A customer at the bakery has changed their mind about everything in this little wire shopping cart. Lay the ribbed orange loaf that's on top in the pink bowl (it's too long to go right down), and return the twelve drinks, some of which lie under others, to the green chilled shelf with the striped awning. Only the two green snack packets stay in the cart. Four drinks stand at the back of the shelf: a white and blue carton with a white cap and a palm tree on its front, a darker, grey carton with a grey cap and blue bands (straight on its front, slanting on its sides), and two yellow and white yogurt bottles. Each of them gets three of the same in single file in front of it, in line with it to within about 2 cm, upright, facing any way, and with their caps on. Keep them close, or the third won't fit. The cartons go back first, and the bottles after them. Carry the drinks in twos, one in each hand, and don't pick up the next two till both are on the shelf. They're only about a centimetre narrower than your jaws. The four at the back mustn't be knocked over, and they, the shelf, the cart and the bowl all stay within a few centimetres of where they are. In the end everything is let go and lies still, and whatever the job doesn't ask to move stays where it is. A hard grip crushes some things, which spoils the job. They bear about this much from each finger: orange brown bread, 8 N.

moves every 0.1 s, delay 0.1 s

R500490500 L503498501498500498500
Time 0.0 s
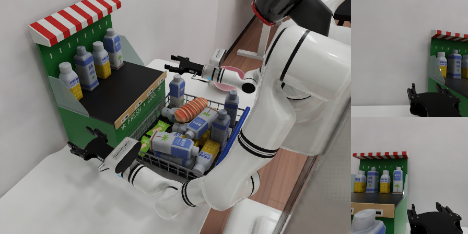C541 R491649507407493535536492593062e602615463 L427647397418494556557493582062e528614330

R500480500 L505496502496501496500
R500469499 L509494502495502493500
R501465498501499498500 L511493502494502491500
R501475498 L508493501496501494500
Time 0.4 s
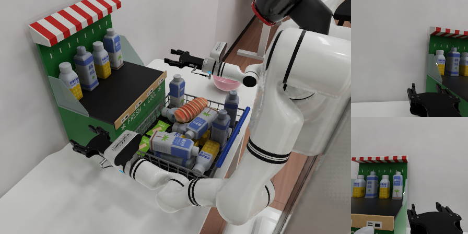C541 R491638506406494535535491593062e610614463 L430646398419506558558494581062e534614323

R502477493501496494500 L509493502495501493500
R503474488501493487500 L513493502492502490500
R503476491502495492500 L509491501495501494500
R503487489502494491500 L509491501494501493500
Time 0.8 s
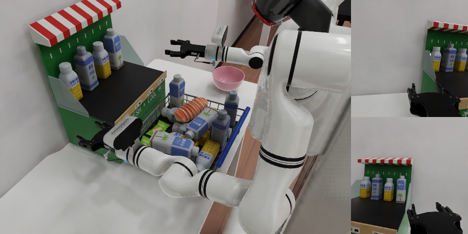C541 R492628503404503529528486595062e620609466 L434643400421518559559495581062e541613319

R504495485502492485500 L514493502491502489500
R505491483503491483500 L516488503491502488500
R505494482503491483500 L517489503490502488500
R505497482503491483500 L518489503490503488500
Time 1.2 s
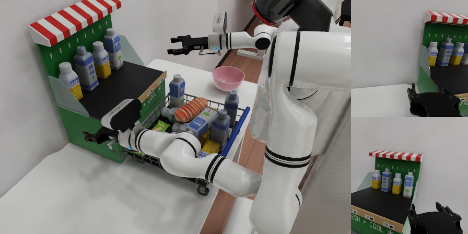C541 R494627497405525518513479597062e625601476 L441641400428541557560496580062e542614321

R505498482503490484500 L518488504491503489500
R505500482504490484500 L519490503490503489500
R506502482504491483500e484475533 L519491503490503489500e456492499
R506502480504491483500e479474531 L520492502489503489500e450488499
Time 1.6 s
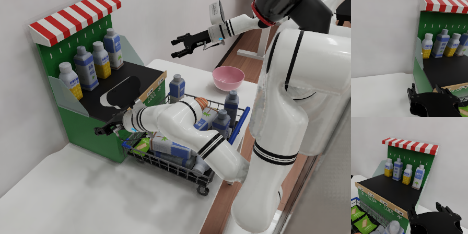C541 R496628489412547507494475597062e622589490 L449638402440560552562494578062e532613324

R506502481504491484500 L522494501488504490500
R506503482504490484500 L525494502489504490500
R507504481504490483500 L526495500489503489500
R508504481504491483500 L529496499489503489500e462482520
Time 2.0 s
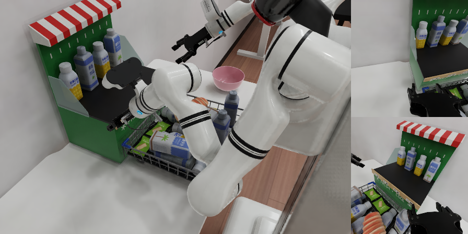C541 R499629481426567499475475593062e610578502 L460637402454577543565497576062e514608329

R509504480504491483500 L532496497489503490500e466481520
R509505481504492484500 L533496495489504491500
R508505483504492485500 L535497495490504491500
R506503488503495490500 L524497497494502494500
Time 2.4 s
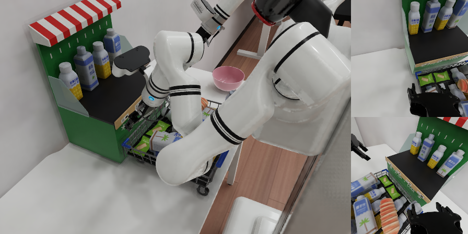C541 R502632472444583494458478588062e595567507 L474636399468589531567498574062e502602338

R506503489503495491500 L525497497494502494500e482483509
R509506485503494488500 L531498494492501492500e479480511
R506504486503495489500 L526498494492503494500
R506504486503495489500 L527498494493503494500
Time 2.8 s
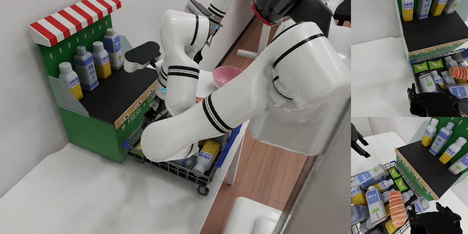C541 R505633467457590494449482584062e582563506 L486636398478595524569498573062e496595343

R508505484503494488500 L532498492492502493500e479472506
R507505485503494489500 L528498493492503495500
R507505485503494489500 L528498494493504495500
R509506483503494488500 L533499493492503493500
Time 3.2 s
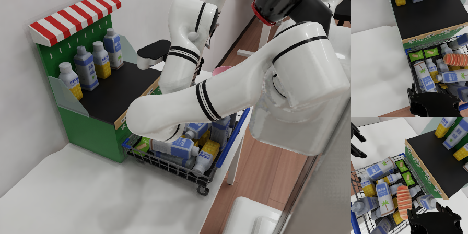C541 R508635461473596495440487579062e569560503 L499635395488598514570498571062e490587348

R508505485503495489500 L527499494493502495500
R507505487503495490500 L523498495494502496500e493484511
R506505488502495491500 L523499495495502495500e493484509
R506505489502496492500 L518499496496502496500
